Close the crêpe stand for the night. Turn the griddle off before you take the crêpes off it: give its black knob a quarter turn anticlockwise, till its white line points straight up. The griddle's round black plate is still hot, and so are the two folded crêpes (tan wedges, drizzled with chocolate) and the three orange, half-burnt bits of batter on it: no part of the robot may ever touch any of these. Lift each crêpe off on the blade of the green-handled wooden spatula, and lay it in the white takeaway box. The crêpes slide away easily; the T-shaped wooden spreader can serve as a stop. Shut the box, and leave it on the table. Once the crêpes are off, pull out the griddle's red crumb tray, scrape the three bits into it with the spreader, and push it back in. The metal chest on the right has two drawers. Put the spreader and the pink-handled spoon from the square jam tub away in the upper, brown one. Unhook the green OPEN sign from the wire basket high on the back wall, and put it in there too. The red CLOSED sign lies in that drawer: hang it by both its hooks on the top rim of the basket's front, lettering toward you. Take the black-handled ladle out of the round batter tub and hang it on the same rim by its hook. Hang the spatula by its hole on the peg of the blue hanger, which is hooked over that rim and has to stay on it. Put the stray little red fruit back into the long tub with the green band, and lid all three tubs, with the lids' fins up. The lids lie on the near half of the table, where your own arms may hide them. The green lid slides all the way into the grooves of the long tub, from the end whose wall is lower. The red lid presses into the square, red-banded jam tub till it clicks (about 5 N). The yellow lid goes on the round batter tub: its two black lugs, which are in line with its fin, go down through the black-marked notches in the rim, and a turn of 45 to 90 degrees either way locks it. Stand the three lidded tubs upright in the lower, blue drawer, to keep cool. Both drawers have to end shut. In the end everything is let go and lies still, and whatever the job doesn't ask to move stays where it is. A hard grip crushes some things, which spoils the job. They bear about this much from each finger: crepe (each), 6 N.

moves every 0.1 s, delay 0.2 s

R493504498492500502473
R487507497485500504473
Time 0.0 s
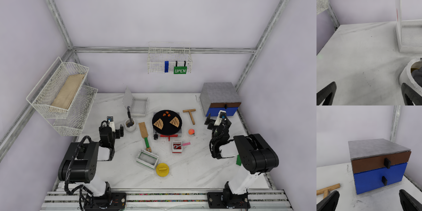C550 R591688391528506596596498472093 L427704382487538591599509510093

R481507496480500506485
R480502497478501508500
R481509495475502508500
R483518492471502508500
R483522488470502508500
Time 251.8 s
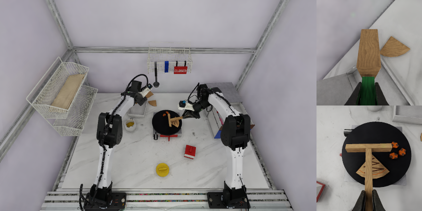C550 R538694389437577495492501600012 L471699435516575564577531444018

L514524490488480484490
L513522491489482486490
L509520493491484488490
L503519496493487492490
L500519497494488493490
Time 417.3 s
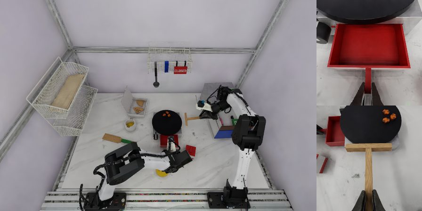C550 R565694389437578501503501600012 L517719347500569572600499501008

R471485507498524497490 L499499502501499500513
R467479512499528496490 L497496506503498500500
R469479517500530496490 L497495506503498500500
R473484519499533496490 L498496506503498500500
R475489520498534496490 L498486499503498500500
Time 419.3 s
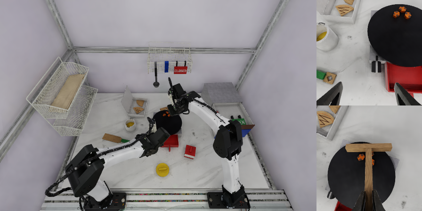C550 R518689396484591539595504530012 L488696361499572570600499503074

R500510510501518496490 L477489525498508499500
R509508506501512496490 L478491527499508499500
R507503510503508497490 L478490529500508498500
R504502513504506498490 L480491532501509497500
R502503513505504499490 L481490535502509497500
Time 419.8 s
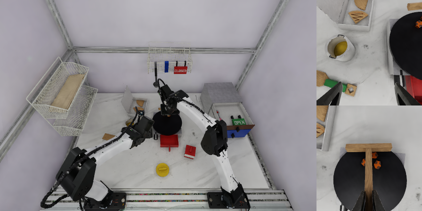C550 R514691396494592538599502510012 L471694371498576565600502501074

R501504511504503499490 L483491538502509496500
R500504509503502499490 L484492541503509497500
R500505506 L485497543503509497500
R500503504 L484501542502509497500
R499498503 L484501543503508497500
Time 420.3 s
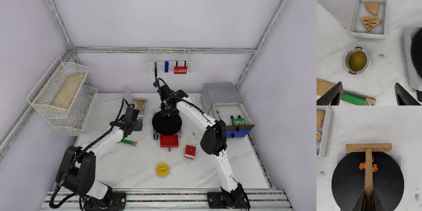C550 R515692398498591541600499507012 L459694381500577564600501499074

R499495502 L484500544504508497500
R500496501 L493497535505507497500
R500496500 L494497533505507497500
R500496500 L495496531505507497500
R500496500 L494496533505506497500
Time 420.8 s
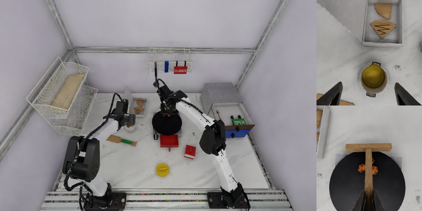C550 R515693399498591542600499507012 L449698390502579561600501496074

R499496499 L494497530505505498500
R499497499 L496496526505505498500
R499497499 L499496524505505498500
R500497499 L499495524505504498500
R500497499 L499495524505503498500
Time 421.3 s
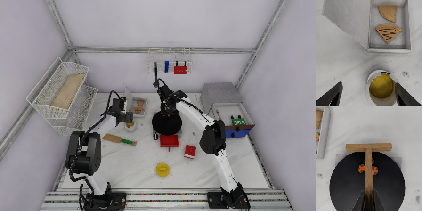C550 R515693399498591542600499507012 L445700396504579561600501493074

R500498499 L499495523505503498500
R500498499 L498496522505503498500
R500498499 L498497521505503498500
R500498499 L500496519505503498500
R499498499 L502495518505503497500
